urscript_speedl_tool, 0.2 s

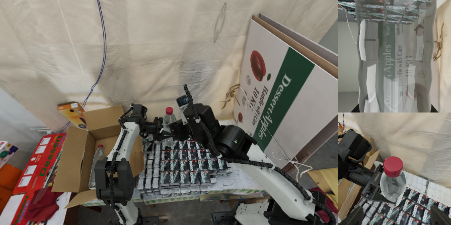R 29 448 352, -40 51 76, 88 -1 47, 83. L -5 601 414, 93 36 11, -12 2 99, 55. Camera 916, -2 75 66, 100 2 0

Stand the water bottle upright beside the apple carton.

speedl(in_tool([0.003, 0.000, 0.002, 0.00, 0.01, 0.00]), a=5) # right
rq_move(31) # right
speedl(in_tool([0.004, 0.002, 0.002, 0.01, 0.01, -0.01]), a=5) # left
rq_move(215) # left
